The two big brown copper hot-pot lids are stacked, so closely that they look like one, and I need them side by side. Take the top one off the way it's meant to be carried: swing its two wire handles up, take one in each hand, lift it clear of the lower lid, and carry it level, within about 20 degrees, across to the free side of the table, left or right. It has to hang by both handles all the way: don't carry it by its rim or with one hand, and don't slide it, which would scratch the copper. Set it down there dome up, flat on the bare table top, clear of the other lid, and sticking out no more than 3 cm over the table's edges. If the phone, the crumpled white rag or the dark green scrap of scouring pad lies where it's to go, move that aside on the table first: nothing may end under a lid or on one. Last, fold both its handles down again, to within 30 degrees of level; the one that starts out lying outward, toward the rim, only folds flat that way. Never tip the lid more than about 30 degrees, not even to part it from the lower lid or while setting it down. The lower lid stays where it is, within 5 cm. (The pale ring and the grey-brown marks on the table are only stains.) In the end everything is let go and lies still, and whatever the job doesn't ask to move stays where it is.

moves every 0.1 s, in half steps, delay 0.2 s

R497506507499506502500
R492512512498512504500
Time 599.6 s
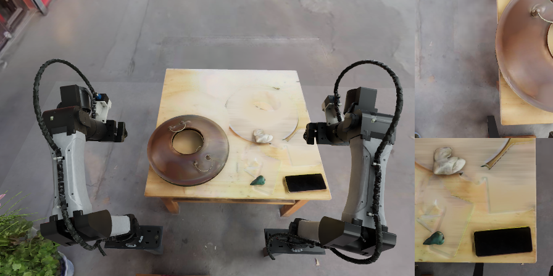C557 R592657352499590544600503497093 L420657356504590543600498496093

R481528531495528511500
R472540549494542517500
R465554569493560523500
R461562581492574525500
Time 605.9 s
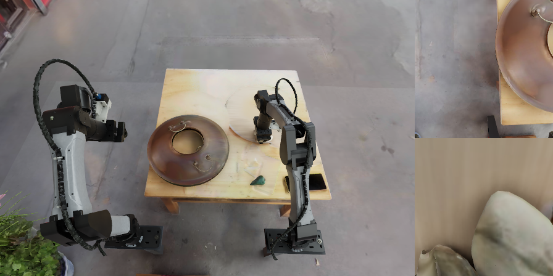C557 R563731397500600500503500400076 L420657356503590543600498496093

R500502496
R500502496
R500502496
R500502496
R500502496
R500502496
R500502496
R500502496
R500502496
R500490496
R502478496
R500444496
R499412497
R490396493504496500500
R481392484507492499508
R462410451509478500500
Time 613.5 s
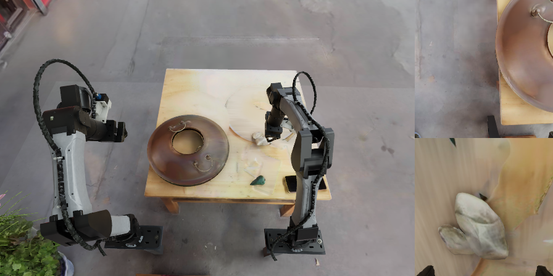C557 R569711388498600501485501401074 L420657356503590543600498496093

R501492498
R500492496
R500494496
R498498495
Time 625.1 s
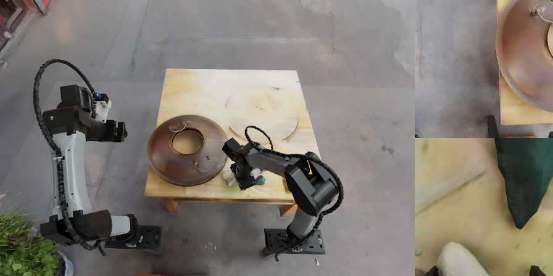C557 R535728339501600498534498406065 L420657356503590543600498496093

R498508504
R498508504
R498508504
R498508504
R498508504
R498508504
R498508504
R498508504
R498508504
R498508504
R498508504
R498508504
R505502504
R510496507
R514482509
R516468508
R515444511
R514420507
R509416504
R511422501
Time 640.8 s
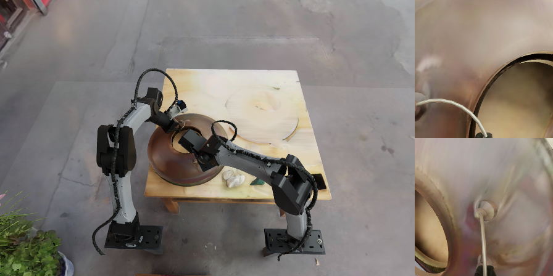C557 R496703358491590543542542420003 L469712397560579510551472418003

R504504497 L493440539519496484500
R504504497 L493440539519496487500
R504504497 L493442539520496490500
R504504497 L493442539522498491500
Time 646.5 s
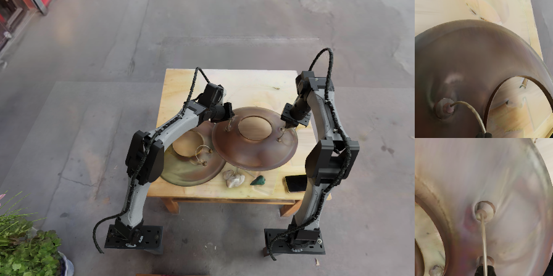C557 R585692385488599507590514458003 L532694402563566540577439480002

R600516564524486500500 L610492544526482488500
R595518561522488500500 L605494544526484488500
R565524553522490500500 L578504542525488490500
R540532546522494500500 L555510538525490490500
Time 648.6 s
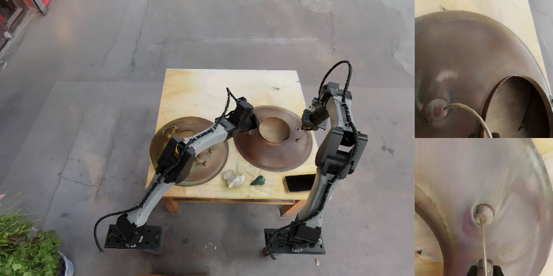C557 R608711395486598516593518469009 L557711406563558552575437480011

L489494510
R499498497 L492494507
R500498496 L493494505
R500496496 L493494505
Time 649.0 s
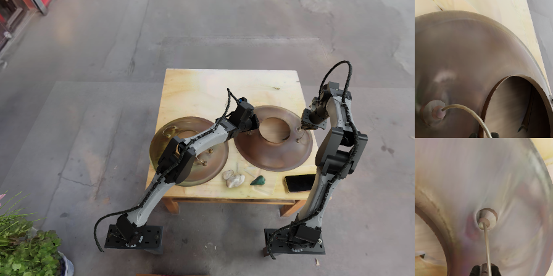C557 R607711396486598517593519469009 L557711407562558553575437480011

R499496497 L494494504
R501496498 L494496504
R500496500 L494496504
R502496501 L494496504
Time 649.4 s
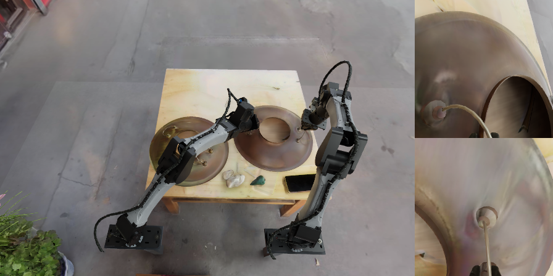C557 R607711395485598516593519469009 L557711407562558553575437480011

L494496504
L495496502
L495496502
L495496502
L495496502
L495496502
L496496503
L497496501
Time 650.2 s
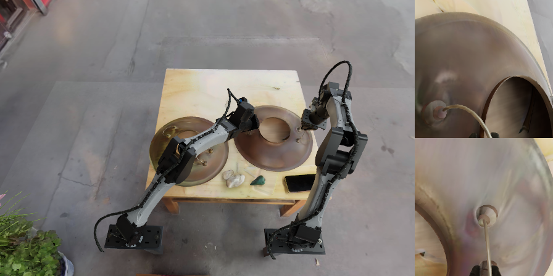C557 R607711395485598516593519469009 L557711407562558554576438480011

L497496501
hold
hold
R512504494503498504500 L491498500496502498500
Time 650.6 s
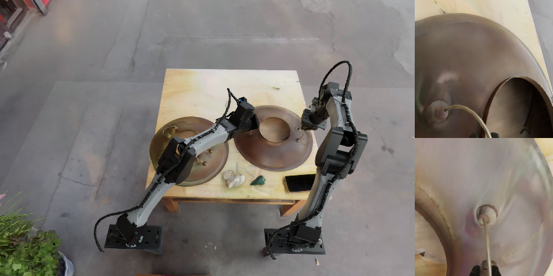C557 R607711395485598516593519469009 L556711407561558554576438480011

R523508489505498507500 L485500504493502497500
R532516484509498513507 L473500505492504494504
R540522481512500517507 L468502502488508492500
R534522485515498520506 L472500493488516488500
R525520494518498522500 L489482486491522482500
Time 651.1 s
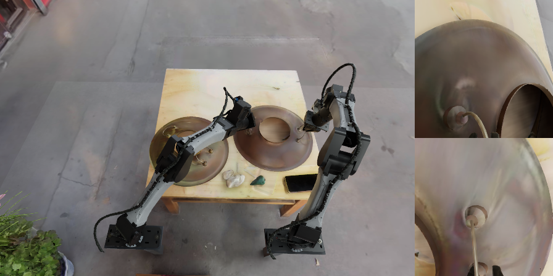C557 R612714393481597517592524468015 L549715411556562555579439488014

R513520500520496523500 L503472479492526479500
R507526499519496525500 L510470480494528475500
R502530501519498525500 L505478485496526476500
R497534501517498526500 L502488487497524479500
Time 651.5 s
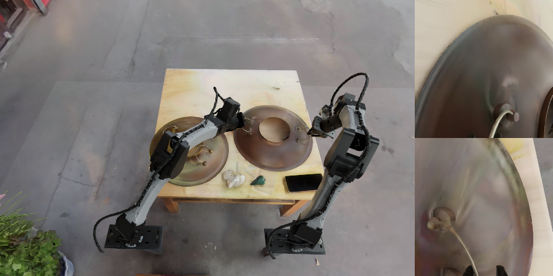C557 R617718391472593524588535468017 L542718411560564547576436490014

R493532501516498523505 L499494488497522483500
R490532502512498521505 L497500492496520485500
R489528499508498515500 L497508492498516490500
R489524499506498512500 L499514493499512493500
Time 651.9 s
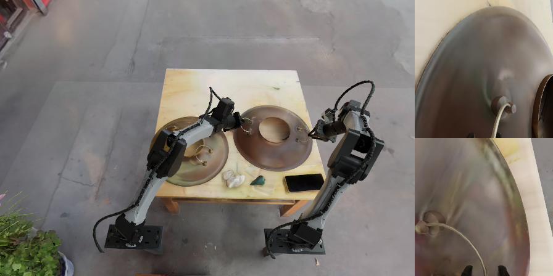C557 R618721391464588530584545470022 L542718410568561541570429488014

R490520497503498508500 L502514492500510496500
R493516497503498508500 L501514494502508496500
R495508493501498507506 L496506489501508498506
R497500488499498506506 L493496486501508498505
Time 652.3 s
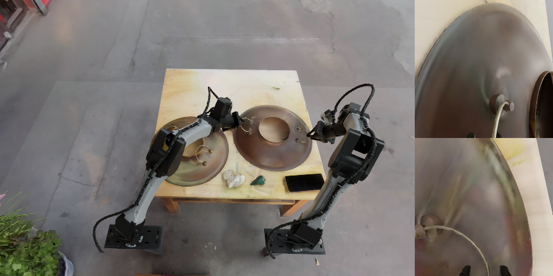C557 R617722392462587533583547471022 L541718410570559539568428487014

R504482482499498506500 L485482480501508498500
R509464476499498506500 L478466472501508498500
R517438475502498505521 L466446468502508496520
R519416474502498505521 L463428467504510495520
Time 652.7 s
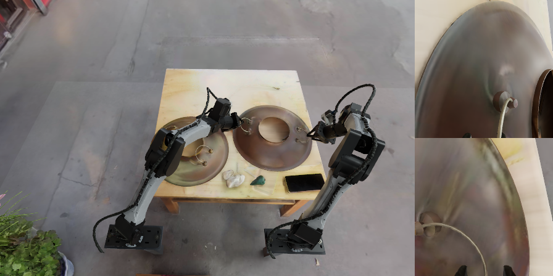C557 R618721390461586531583548471027 L539718409570560539569428488020

R517402473503498504522 L465410466505510494530
R512394470503498504512 L479396461508514493520
R501412470502496505506 L497410461509518491511
R495428473502496505500 L505432462506518492500
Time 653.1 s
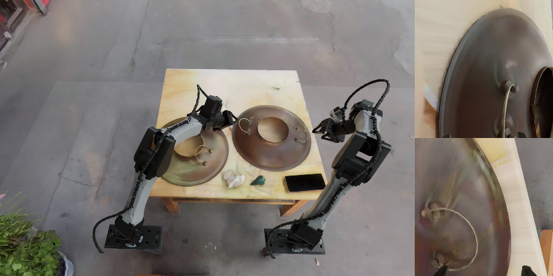C557 R624711389462586533583548471059 L528709407567562541570429492058

R490450480502496505500 L514464467503518493500
R488464483502498505500 L519486469503518495500
R490470489 L525490470503518495500
R493470492505498503500 L528484474503518493500
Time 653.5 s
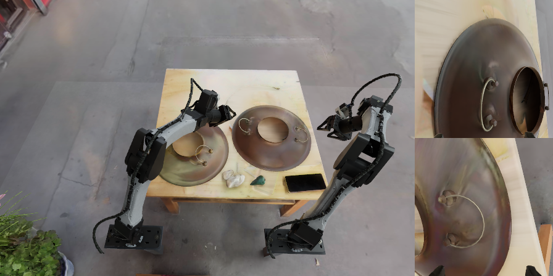C557 R625705387460586531582548471059 L525702406567561542570430491059

R494470495505498503500 L530480474504518491500
R495470496506498501500 L529480476504518491500
R496472498506500501500 L528480478504516491500
R496478498 L520480485506512492500
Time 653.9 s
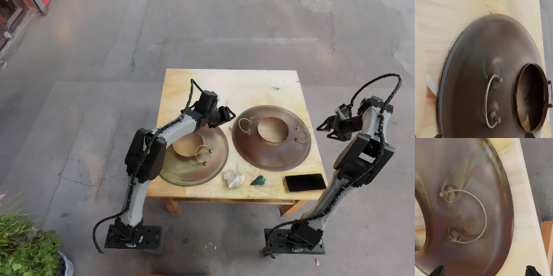C557 R624704386459586530582549471059 L525703405567562540570430490059

R497490501 L516480490505508494500
L513484495504504495500
R498508499 L510490498
R501510498 L504496500
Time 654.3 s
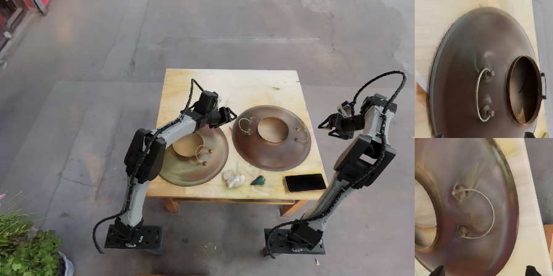C557 R624700386460585533582550472059 L527701403571559538568428486059

R501510498
R501510498 L498500504
R500508500 L496500503
R500508500
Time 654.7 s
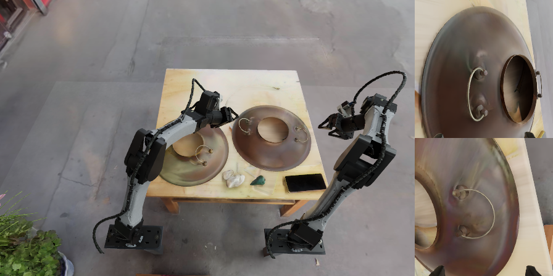C557 R624701386459585533582550472059 L528700403572558538567427485059

R500508500
R500508500
R500508500
R500508500
R500508500
R501508498
R500508500
R498508499
R500506500
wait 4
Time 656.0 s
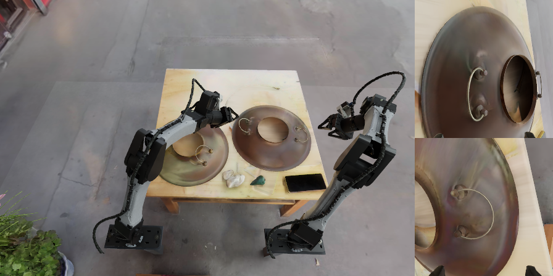C557 R624701386459585533582550472059 L528700403572558538567427485059

hold
hold
hold
hold
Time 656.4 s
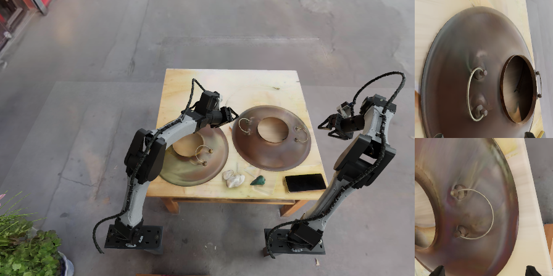C557 R624701386459585533582550472059 L528700403572558538567427485059

done
